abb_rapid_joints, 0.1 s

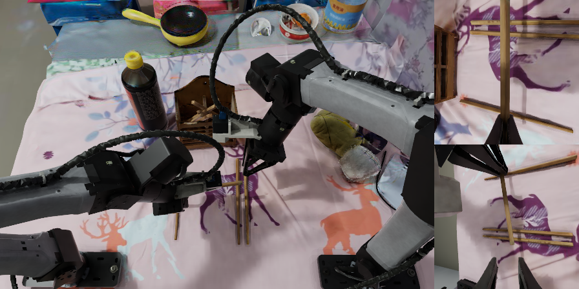R joints 36 100 76 -69 -33 -49, 190 -58 133, -35 42 -84, 92 -2 -40, 25. L joints -58 71 38 -29 -3 28, 158 73 82, 29 -37 -88, -96 -14 -26, 7. Camera -89 -3 733, 48 1 -87, 1 -100 -1
T_ROB_R: MoveAbsJ [35.9,99.7,76.3,-69.5,-33.2,-48.6], vmax, fine, tool0;
T_ROB_R: g_MoveTo 25.2;
T_ROB_L: MoveAbsJ [-58.5,70.5,37.7,-29.0,-3.1,27.7], vmax, fine, tool0;
T_ROB_L: g_MoveTo 7.0;

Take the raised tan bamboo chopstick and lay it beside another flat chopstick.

T_ROB_R: MoveAbsJ [23.5,91.7,68.9,-77.7,-31.2,-64.3], vmax, fine, tool0;
T_ROB_R: g_MoveTo 25.5;
T_ROB_L: MoveAbsJ [-63.2,72.9,36.6,-27.6,-11.4,1.3], vmax, fine, tool0;
T_ROB_L: g_MoveTo 0.0;
